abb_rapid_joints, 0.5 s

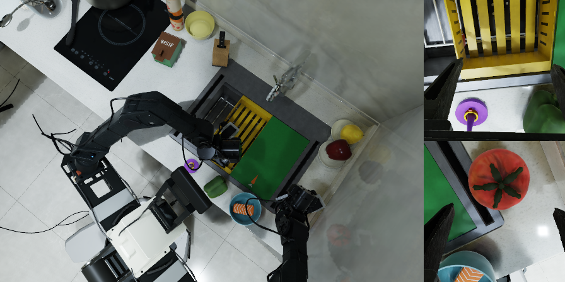R joints 25 94 -78 26 -24 32, 409 -230 309, 37 -9 -93, -26 -96 -1, 92. L joints -50 110 -89 35 33 -49, 344 73 280, 27 -1 -96, 15 -99 5, 83. Camera 218 -44 1320, 12 15 -98, 78 -62 0
T_ROB_R: MoveAbsJ [24.9,94.2,-78.3,26.2,-24.4,31.8], vmax, fine, tool0;
T_ROB_R: g_MoveTo 91.9;
T_ROB_L: MoveAbsJ [-50.1,110.3,-89.4,35.1,33.3,-48.5], vmax, fine, tool0;
T_ROB_L: g_MoveTo 82.8;

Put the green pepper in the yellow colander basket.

T_ROB_R: MoveAbsJ [24.9,93.7,-77.1,25.2,-24.4,31.8], vmax, fine, tool0;
T_ROB_R: g_MoveTo 93.0;
T_ROB_L: MoveAbsJ [-71.4,116.8,-93.2,43.6,42.4,-57.6], vmax, fine, tool0;
T_ROB_L: g_MoveTo 83.7;
